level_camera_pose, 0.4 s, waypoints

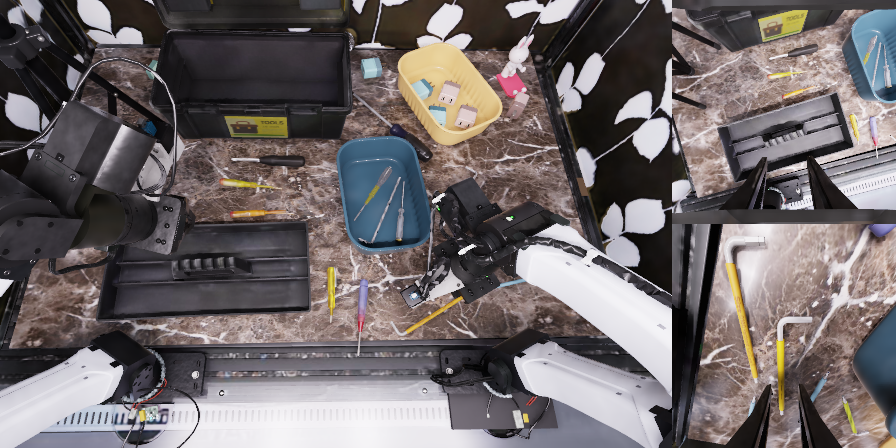R 226 648 160, 0 100 1, -47 -1 88, 27. L -211 472 198, 9 91 39, 97 0 -24, 42. Camera 700, 3 93 38, 100 -3 0
R556662290500600501453499588027 L447618300509591539597500476042

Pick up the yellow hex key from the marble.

R557668290501600500453500588028 L447618300509591539597500476041
